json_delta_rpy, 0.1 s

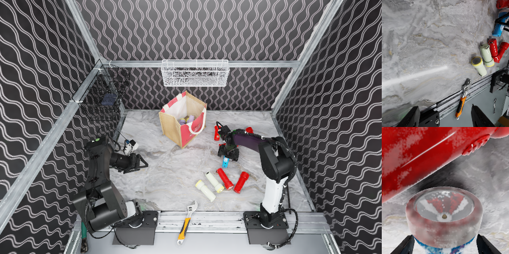R 329 -168 23, 5 -3 -100, -33 -94 1, 70. L 199 286 179, 14 -60 -79, 0 -80 60, 59. Camera -130 48 891, 63 0 -78, 1 -100 0

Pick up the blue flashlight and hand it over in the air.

{"right": {"position": {"x": -0.9, "y": -0.2, "z": -1.1}, "grip": 0.71}, "left": {"grip": 0.64}}
